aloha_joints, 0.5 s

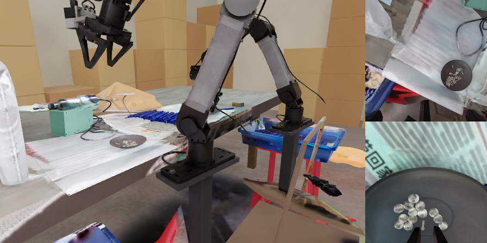R joints 9 117 82 -54 1 28, 366 -189 18, -1 0 -100, -32 -95 1, 16. L joints 35 67 81 -79 1 -1, 199 391 261, 34 23 -91, 58 -82 1, 92. Camera -369 628 267, 73 -63 -27, -66 -75 -2
[0.605, 1.166, 1.411, -1.378, 0.015, -0.010, 1.00, 0.158, 2.048, 1.424, -0.949, 0.012, 0.486, 0.17]

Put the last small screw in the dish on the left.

[0.605, 1.166, 1.411, -1.378, 0.015, -0.010, 1.00, 0.158, 2.048, 1.424, -0.948, 0.012, 0.511, 0.17]
